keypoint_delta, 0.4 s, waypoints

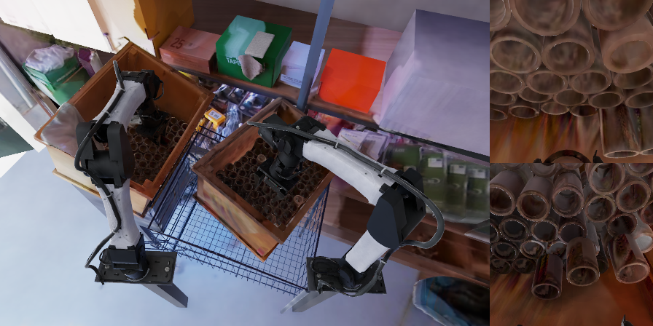R 70 719 364, -32 93 -18, 76 14 -64, 56. L -279 768 589, 3 100 -1, 35 0 94, 29. Camera 1715, 1 84 54, 100 -1 0

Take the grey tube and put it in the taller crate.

R500505499506502491499496495 L499507500483500469504499522
